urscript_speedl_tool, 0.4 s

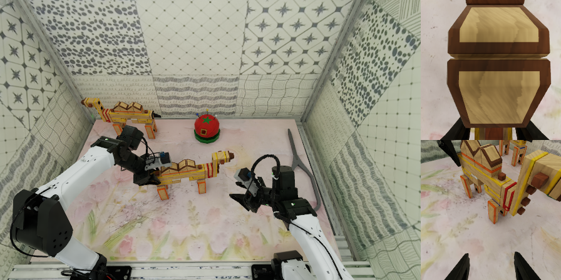R 87 699 343, -77 48 42, 48 1 87, 50. L -204 726 413, 47 88 8, 18 -1 -98, 49. Camera 869, 0 77 63, 100 0 0

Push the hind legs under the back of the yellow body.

speedl(in_tool([0.000, 0.000, 0.000, 0.00, 0.00, 0.00]), a=5) # right
rq_move(117) # right
speedl(in_tool([0.016, -0.006, -0.008, 0.03, 0.07, 0.02]), a=5) # left
rq_move(118) # left
